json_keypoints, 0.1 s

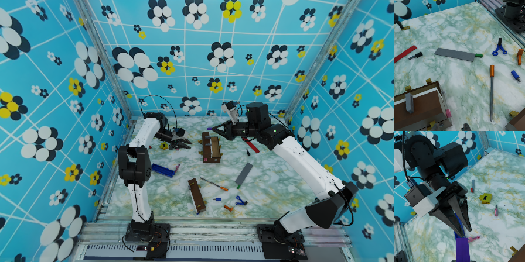R 332 -3 362, 35 86 -38, 75 -50 -44, 10. L 343 118 225, -18 -89 -41, -95 27 -17, 19. Camera -118 69 883, 64 1 -77, 1 -100 -1
{"right": {"points": [290.8, -106.3, 407.8, 321.0, 4.2, 369.1, 343.7, -10.8, 355.7]}, "left": {"points": [364.8, 224.7, 274.8, 324.1, 123.1, 221.9, 361.5, 112.3, 228.5]}}

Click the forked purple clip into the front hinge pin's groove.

{"right": {"points": [288.8, -102.0, 396.0, 337.3, 2.8, 361.9, 345.8, -7.8, 347.2]}, "left": {"points": [362.7, 234.3, 323.3, 333.6, 128.8, 270.1, 370.3, 119.5, 283.5]}}
